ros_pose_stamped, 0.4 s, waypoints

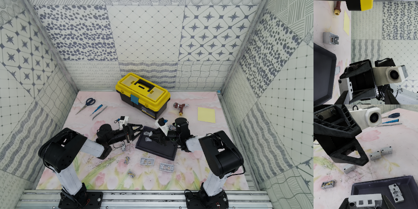R 302 -38 111, 18 95 -27, 93 -25 -25, 35. L 319 29 147, 39 -92 -3, 2 -2 100, 44. Camera -109 -63 886, 63 0 -77, 0 -100 0
right_pose: {position: {x: 0.3023, y: -0.0382, z: 0.1107}, orientation: {x: -0.675, y: -0.421, z: -0.413, w: 0.444}}
right_gripper: {position: 0.0355}
left_pose: {position: {x: 0.3186, y: 0.0291, z: 0.1468}, orientation: {x: 0.703, y: 0.146, z: 0.134, w: 0.684}}
left_gripper: {position: 0.0435}

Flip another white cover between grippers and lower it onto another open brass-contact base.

right_pose: {position: {x: 0.3037, y: -0.0220, z: 0.1432}, orientation: {x: -0.545, y: -0.487, z: -0.478, w: 0.488}}
right_gripper: {position: 0.0288}
left_pose: {position: {x: 0.3145, y: 0.0292, z: 0.1470}, orientation: {x: 0.698, y: 0.137, z: 0.129, w: 0.691}}
left_gripper: {position: 0.0440}
